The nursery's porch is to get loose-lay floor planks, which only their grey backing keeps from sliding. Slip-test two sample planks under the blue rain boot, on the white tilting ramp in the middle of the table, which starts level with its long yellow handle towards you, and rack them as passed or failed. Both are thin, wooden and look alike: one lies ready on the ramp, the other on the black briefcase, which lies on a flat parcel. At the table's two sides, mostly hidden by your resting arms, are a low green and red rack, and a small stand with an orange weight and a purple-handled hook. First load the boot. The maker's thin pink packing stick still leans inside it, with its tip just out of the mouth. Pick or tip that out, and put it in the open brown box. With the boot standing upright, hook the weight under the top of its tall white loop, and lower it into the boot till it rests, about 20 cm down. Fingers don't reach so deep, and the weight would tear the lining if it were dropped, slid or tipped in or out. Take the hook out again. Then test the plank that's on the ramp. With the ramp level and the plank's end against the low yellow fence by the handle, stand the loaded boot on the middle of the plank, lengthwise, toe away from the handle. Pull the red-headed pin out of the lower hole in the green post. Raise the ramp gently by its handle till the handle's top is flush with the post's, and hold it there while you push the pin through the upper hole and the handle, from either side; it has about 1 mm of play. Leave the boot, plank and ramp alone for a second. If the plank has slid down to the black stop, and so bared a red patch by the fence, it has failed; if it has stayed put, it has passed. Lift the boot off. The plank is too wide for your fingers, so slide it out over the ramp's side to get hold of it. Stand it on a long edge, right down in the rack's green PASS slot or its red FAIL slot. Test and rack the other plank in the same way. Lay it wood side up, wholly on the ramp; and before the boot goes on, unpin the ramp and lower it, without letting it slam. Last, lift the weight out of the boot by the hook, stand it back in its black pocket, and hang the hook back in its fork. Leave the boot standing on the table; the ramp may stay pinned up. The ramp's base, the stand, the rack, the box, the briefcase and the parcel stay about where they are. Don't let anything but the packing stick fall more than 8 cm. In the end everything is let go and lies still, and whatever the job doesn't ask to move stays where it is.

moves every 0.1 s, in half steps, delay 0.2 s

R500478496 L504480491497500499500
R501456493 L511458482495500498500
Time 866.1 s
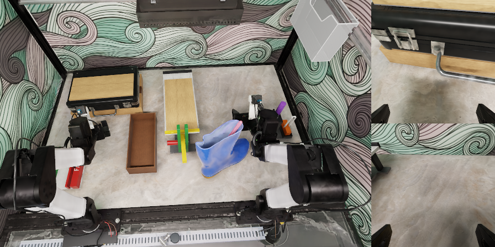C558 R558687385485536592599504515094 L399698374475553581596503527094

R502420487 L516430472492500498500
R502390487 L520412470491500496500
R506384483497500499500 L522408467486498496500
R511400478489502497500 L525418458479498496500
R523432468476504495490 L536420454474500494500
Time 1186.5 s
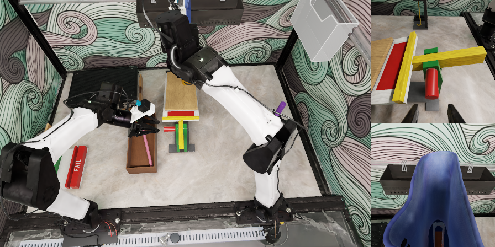C558 R495600401502520598600496499050 L476667352589545501502499400032

R489510504
R494504501
hold
hold
hold
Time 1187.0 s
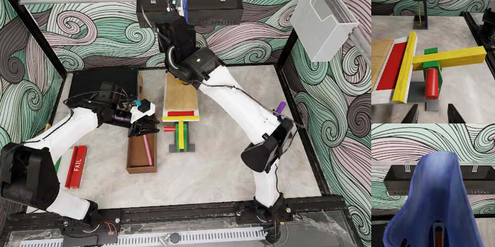C558 R493602402500520598600498501050 L476667352589545501502499400032

R503498498
R524500489 L494498506491494496500
R545502479500498500490 L486496512482486492500
R572506469 L482496517474482487500
R596494455500498500490 L482498517469480485500
R602470454506498503490 L485502511469482485500
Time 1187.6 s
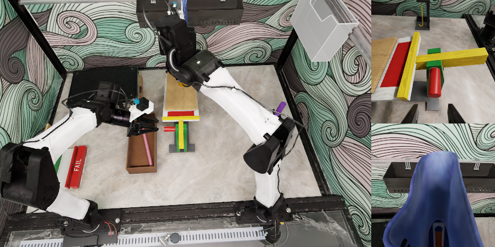C558 R495608402498524597600496503050 L474665354590543504507494400032

R600460450510498506490 L485504511466484485500
R594466451513496507490 L485504511466484485500
R585482452510494506490 L484504512466482485500
R579508457505492502490 L485506511466482485500
R573524463504492500490 L485504511466482485500
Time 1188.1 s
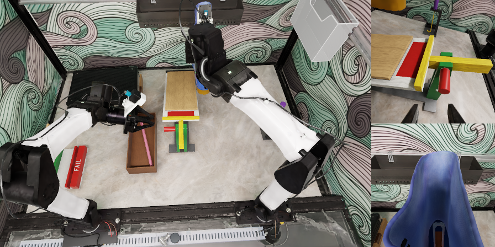C558 R515606394499523597600498502050 L470664357593536509518477404032

R570536465503492498490 L485500513468482484500
R559544467504492500490 L484498516469482485500
R551548469507492501490 L484498516469482485500
R546548472508490502490 L484498516471482484500
R536550478511490503490 L485500513468482484500
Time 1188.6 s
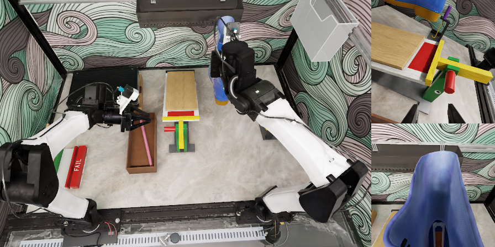C558 R529616388499525597600497502050 L467664360594530514526459412032

R530552483511492503490 L485500513469482485500
R523554484514492504490 L484494516471482484500
R520556486514492504490 L484494516472482484500
R519556489514492504490 L487496517472482484500
R519550489514494504490 L488496516473482485500
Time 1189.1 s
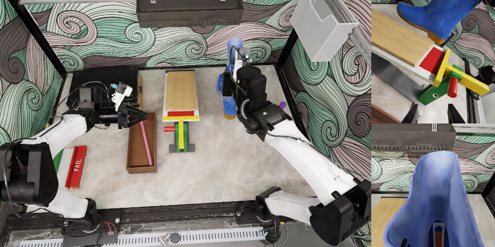C558 R538632384498527596600497503050 L463665363595525520531441425032

R516542491516494505490 L489494520470480483500
R516534491516494505490 L484494525467476482500
R506508494516494505490 L485498527463472479506
R500484496518494504490 L487498530463470479506
R495468498518494504490 L489502534461468480507
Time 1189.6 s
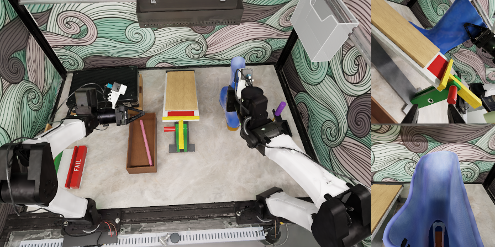C558 R544650382498529596600497503050 L460665367594520528532422446035

R495464498519494505490 L489502541461466480500
R494472497515494503490 L490506543461464480506
R495480496513494502490 L491514544460464481500
R498486497510496501490 L492516543460464481506
R497488499507498501490 L492514543460464481500
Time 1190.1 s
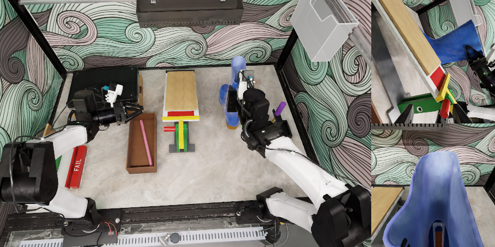C558 R543647382496524597600498505050 L459666371591516538528408473045

R499486503505500502490 L492514543460462481506
R499484503506500503490 L495516540460464481500
R499482503506500503490 L497514531470472487500
R498482504506500503490 L497516527473474488500
R499482503506500503490 L496516525475474489500
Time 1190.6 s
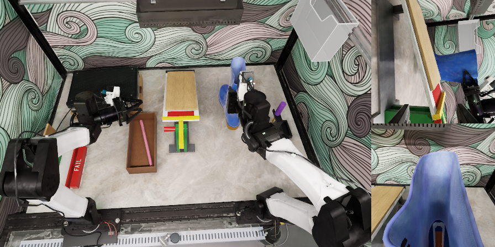C558 R543648381495524597600497506050 L458668377586517548521402498051

R499482503506500503490 L497516527474474490500
R499482503506500503490 L497518527473474488507
R499482503506500503490 L497518527473474488507
R499484503506500503490 L498514524478476489500
R499484503506500503490 L497510520487482493500
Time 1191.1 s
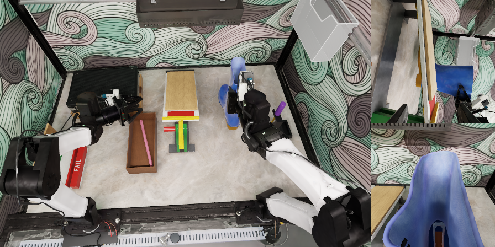C558 R543648381495524597600498506050 L457670380581520555512402517056

R499482503506500503490 L497504515495486498500
R499484503506500503490 L498504513498490501500
R499484503506500503490 L499504510501492502500
R499484503506500503490 L500504509501492502500
R499484503506500503490 L500504509501494502500
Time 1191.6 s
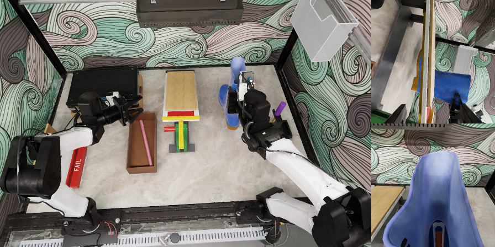C558 R543648381495524597600498506050 L457671381578522558507404526058

R499484503506500503490 L500504504
R499484503506500503490 L499504503
R498484504506500503490
R498484504506500503490
R498484504506500503490
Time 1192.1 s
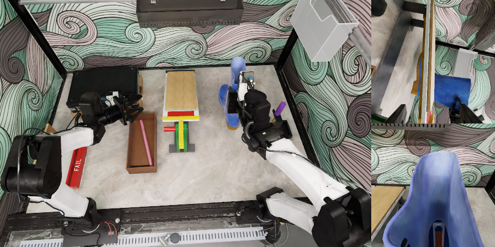C558 R543648381494524597600498506050 L457671383576522561508404526058

R498484504506500503490
R499484503506500503490
R499484503506500503490
R499486503506500503490
R498484504506500503490
R498502513
R498520522504500502490
R496538530501500502490
R495554532
R495556524
R496556509
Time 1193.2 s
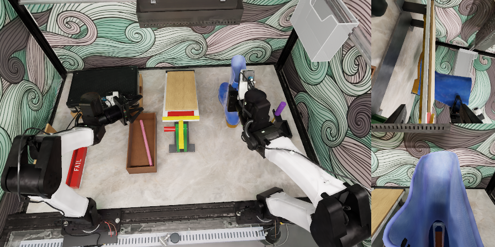C558 R544648384495523597600499506050 L457671383576522561508404526058

R497550499503500501490
R499538498
R500532496507500501490
R501528493507500501490
R500528491510500501490
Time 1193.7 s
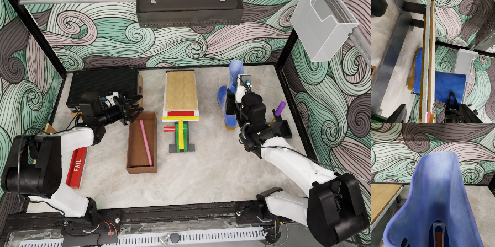C558 R544656385494523597600499506050 L457671383576522561508404526058

R500528488509502500490
R501524486510502501490
R500522484512502500490
R501520486509502500490
R500518488506502499490
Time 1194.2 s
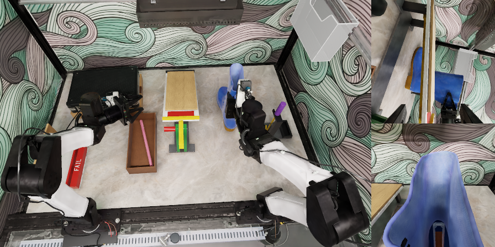C558 R544658383494519598600500506050 L457671383577522561508404526058

R501514493
R501514493
R501514493
R501514493
R500512496
